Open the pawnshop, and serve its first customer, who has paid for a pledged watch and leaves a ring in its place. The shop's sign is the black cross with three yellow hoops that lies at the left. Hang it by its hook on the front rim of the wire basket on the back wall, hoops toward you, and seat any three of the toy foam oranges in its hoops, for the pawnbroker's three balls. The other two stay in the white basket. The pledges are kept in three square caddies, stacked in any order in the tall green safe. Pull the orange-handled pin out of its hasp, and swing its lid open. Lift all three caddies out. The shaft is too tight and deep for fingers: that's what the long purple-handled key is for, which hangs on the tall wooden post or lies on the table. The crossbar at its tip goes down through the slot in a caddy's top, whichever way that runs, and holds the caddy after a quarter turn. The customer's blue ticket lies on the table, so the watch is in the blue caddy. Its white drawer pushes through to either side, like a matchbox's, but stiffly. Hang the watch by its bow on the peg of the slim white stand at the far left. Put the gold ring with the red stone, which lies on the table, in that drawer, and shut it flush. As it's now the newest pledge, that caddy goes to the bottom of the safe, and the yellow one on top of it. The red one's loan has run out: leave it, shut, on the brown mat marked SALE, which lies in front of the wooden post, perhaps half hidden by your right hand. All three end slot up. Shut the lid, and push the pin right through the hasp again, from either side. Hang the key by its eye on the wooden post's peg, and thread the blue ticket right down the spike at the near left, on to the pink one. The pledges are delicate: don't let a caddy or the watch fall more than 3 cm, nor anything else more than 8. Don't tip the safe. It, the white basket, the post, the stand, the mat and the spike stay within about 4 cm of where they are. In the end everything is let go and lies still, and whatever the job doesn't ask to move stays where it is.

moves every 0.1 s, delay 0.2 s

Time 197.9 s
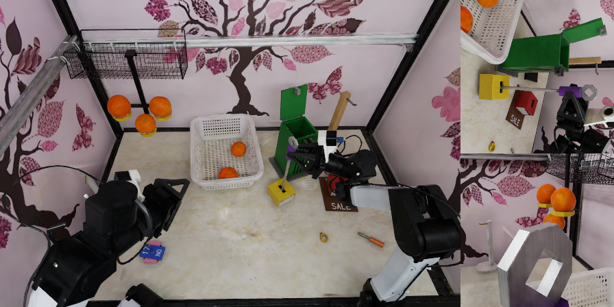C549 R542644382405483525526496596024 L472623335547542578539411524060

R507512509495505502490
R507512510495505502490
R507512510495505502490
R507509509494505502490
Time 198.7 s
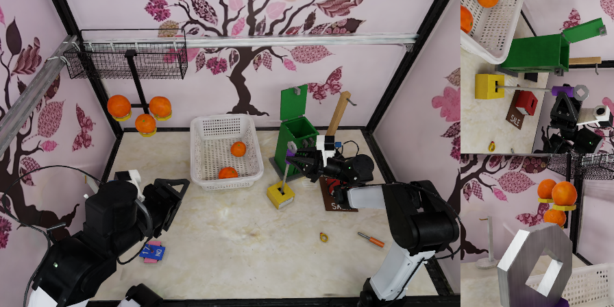C549 R542648382405483525526495596024 L472623335547542578539411524060

R507506510494505501490
R506505509494505501490
R504504508495504501490
R503504506495503501490
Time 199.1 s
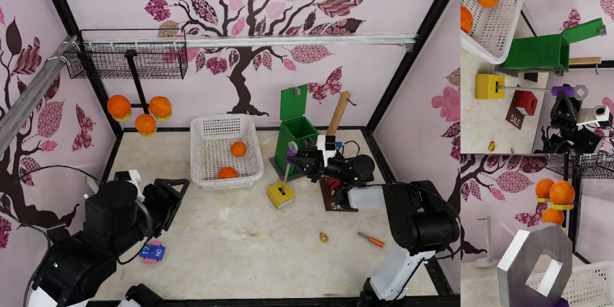C549 R543648383405483527528496596024 L472623335547542578539411524060

R502504504496502501490
R501503502
R500502500
hold
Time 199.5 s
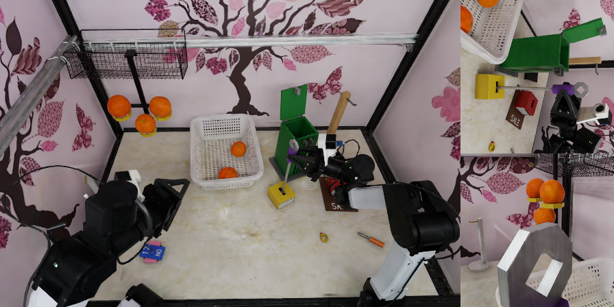C549 R544649385406483531531500595024 L472623335547542578539411524060

hold
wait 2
R499500500501504500490
R499500502501510500490
R500499503502518500490
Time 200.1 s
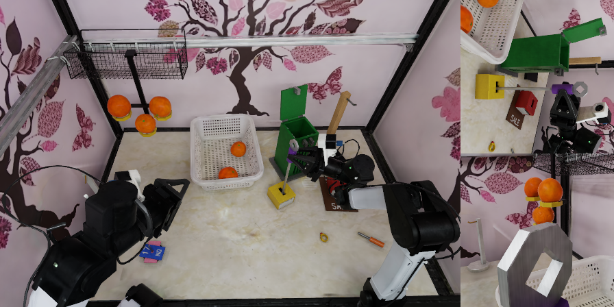C549 R544649385407483532532502595024 L472623335547542578539411524060

R500498503502523499490
R499498503502525498490
R500498505502527498490
R502498507502528498490
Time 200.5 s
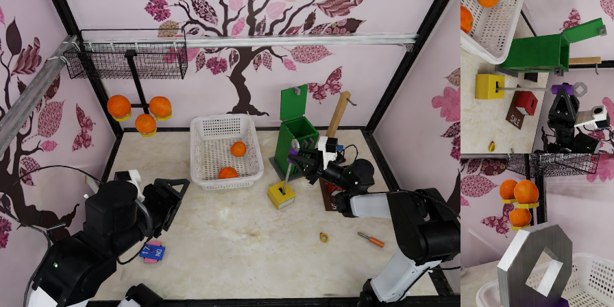C549 R544650385415483549550503587024 L472623335547542578539411524060

R502498507502529499490
R503498506502529499490
R504498506501529499490
R506498505501530499490
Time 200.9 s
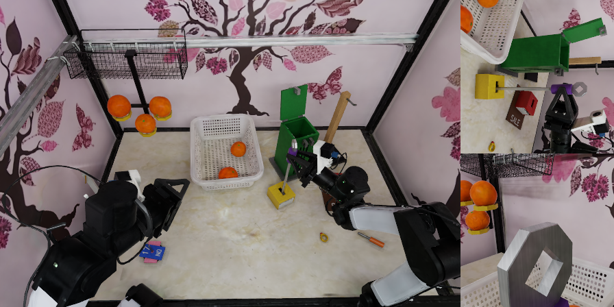C549 R544650386431483570571502571024 L472623335547542578539411524060

R507498505501530499490
R508498503501530499490
R508497502501530499490
R509497501500529499490
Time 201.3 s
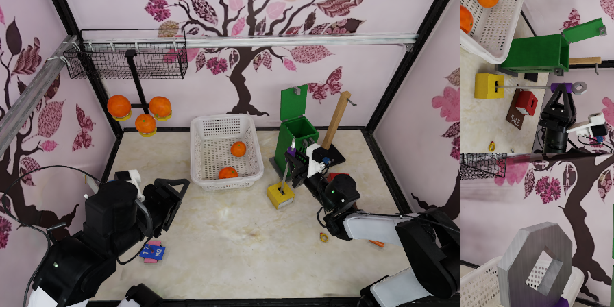C549 R544650386452483586587502549024 L472623335547542578539411524060

R509497500500529499490
R508497501500529499490
R506497502500529499490
R505497502501529499490
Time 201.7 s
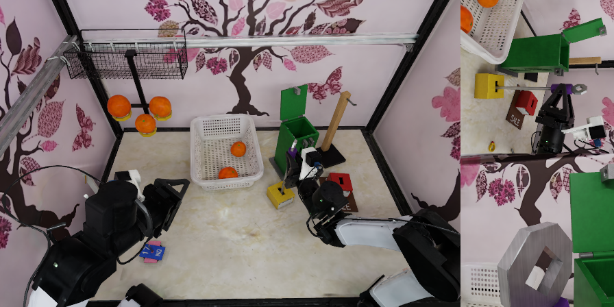C549 R545650386478483596597502523024 L472623335547542578539411524060

R506497501501529499490
R506497501500529499490
R506497500500529498490
R503498500499526498490
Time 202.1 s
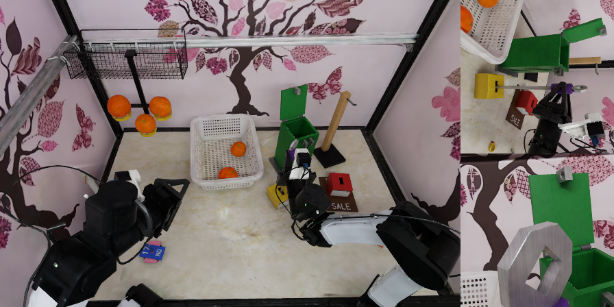C549 R545650386505483598600502496024 L472623335547542578539411524060

R500498499499522498490
R500498498499514498490
R499498498500508498490
R498498498500503498490
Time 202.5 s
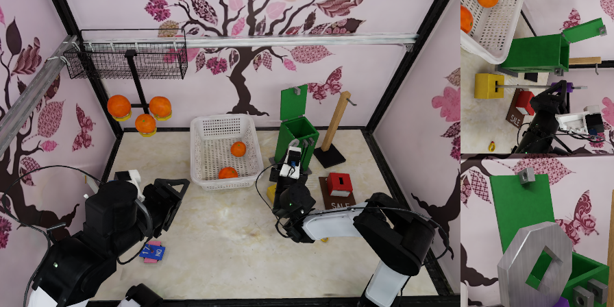C549 R545650387527484595596502473024 L472623335547542578539411524060

R496498499
R493498500
R493498500500499497490
R493498500
